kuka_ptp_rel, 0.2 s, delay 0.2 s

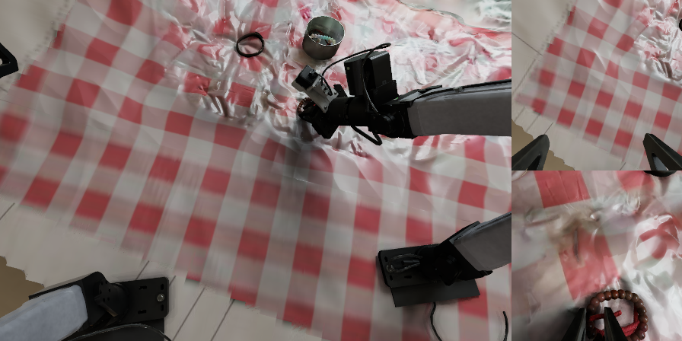R joints 22 102 46 7 -13 -25, 365 -115 15, 49 44 -75, 75 -65 11, 19. L joints 11 77 100 -84 6 10, 277 351 309, 48 1 -88, 0 -100 -1, 92. Camera 48 73 547, 32 -9 -94, -11 -99 6

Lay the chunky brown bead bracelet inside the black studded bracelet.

R: PTP_REL {A1 0.00, A2 -0.34, A3 -0.41, A4 0.53, A5 -0.12, A6 0.19}
R: GRIP(0.0)
L: GRIP(92.0)
